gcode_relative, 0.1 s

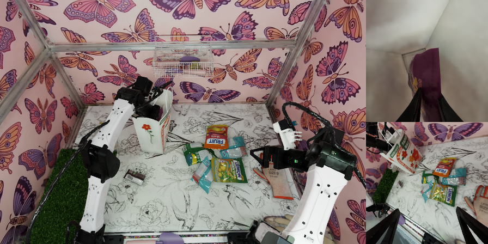R 223 -303 315, 59 52 -62, 30 -85 -42, 94. L 503 93 186, 36 -28 -89, -44 -89 10, 24. Camera -112 -30 898, 63 -1 -78, -2 -100 0

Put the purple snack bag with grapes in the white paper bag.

T2 G91 G1 X-0.1 Y0.0 Z0.4 A0.0 B0.0 C0.0 S18.7
